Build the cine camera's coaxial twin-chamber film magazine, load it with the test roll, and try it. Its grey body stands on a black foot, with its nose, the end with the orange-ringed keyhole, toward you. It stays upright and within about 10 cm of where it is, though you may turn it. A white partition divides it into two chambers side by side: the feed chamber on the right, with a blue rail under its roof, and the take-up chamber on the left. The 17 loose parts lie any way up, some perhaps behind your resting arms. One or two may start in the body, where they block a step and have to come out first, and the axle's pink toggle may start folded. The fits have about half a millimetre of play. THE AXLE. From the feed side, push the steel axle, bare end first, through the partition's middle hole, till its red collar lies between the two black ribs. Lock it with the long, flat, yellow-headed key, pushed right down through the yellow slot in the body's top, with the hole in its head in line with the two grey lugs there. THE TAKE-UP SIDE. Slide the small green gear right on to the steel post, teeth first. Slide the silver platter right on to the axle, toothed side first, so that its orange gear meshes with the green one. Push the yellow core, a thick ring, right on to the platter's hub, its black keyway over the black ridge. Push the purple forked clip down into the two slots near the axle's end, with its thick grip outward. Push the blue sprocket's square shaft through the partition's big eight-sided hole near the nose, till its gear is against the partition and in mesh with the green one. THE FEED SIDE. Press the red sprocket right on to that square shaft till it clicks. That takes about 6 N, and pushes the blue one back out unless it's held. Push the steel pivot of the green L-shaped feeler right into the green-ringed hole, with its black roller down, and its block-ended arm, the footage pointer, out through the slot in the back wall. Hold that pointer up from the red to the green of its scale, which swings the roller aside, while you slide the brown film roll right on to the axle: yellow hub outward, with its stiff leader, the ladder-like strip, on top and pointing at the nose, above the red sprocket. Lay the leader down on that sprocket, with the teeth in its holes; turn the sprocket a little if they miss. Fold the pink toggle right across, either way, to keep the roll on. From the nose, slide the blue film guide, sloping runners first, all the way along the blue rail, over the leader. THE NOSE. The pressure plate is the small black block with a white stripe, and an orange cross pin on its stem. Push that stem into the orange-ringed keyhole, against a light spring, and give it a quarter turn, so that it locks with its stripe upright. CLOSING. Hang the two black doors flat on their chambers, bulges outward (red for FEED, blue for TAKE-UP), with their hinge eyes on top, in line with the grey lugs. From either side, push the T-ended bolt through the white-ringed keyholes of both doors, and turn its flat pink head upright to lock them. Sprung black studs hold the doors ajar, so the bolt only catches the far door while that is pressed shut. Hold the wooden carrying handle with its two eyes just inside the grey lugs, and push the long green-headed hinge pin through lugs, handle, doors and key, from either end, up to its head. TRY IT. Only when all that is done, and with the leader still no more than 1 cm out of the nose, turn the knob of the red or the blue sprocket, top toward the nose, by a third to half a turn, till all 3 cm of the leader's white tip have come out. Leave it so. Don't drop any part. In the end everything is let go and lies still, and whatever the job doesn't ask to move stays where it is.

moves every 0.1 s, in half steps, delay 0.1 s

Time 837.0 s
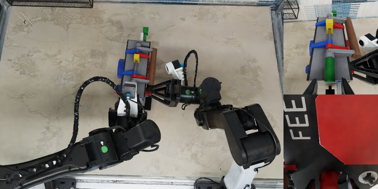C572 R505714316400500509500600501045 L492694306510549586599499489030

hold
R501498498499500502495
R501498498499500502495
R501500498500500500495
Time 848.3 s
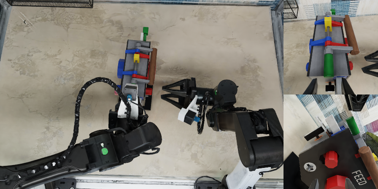C572 R517713316400499510505412548037 L494691302511551585599501486030

L484442469502494499500
L477466486504492501500
L476484496504492501500
L484486500504494499500
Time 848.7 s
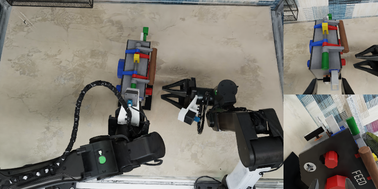C572 R517713316400499510505412548037 L493686298511551585599501487030

L487484501505496497500
L489482501505496497500
L492484500
L496488501
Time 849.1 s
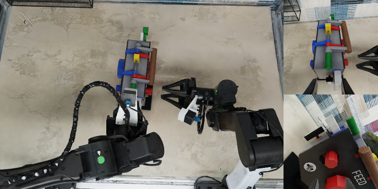C572 R517713316400499510505412548037 L492684298510550586599501488030

L500492500
L502494501
L502494501
L502496501
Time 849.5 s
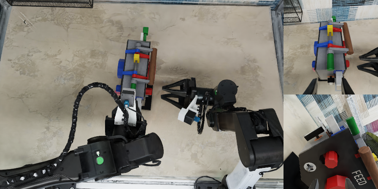C572 R517713316400499510505412548037 L491684298509549587599501489030

hold
hold
hold
hold
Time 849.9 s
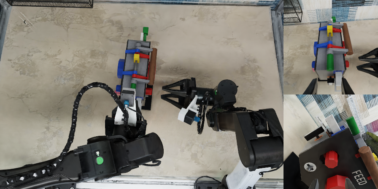C572 R517713316400499510505413548037 L491684298509549587599501489030

hold
hold
hold
hold
